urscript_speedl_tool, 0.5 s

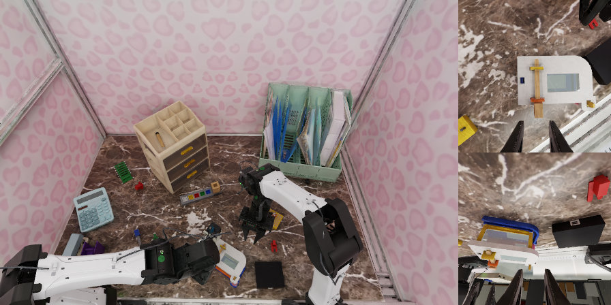R 61 799 300, -20 89 -41, 93 4 -35, 27. L -74 789 230, 32 88 35, 81 -7 -58, 29. Camera 912, -1 77 63, 100 1 0

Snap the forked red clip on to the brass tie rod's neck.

speedl(in_tool([0.050, 0.096, 0.003, -0.17, 0.51, -0.38]), a=5) # right
rq_move(181) # right
speedl(in_tool([0.034, -0.023, 0.023, -0.52, -0.30, 0.32]), a=5) # left
rq_move(255) # left
